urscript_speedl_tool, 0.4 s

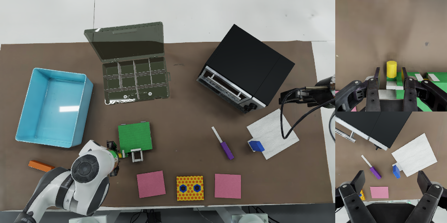R 402 558 108, -3 100 0, 100 3 -8, 87. L -215 836 -82, -2 100 0, -14 0 99, 40. Camera 877, 1 99 14, 100 -1 0

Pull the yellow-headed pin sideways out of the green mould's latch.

speedl(in_tool([0.000, 0.000, 0.000, 0.00, 0.00, 0.00]), a=5) # right
rq_move(2) # right
speedl(in_tool([-0.002, 0.000, 0.026, 0.00, 0.00, 0.00]), a=5) # left
rq_move(139) # left
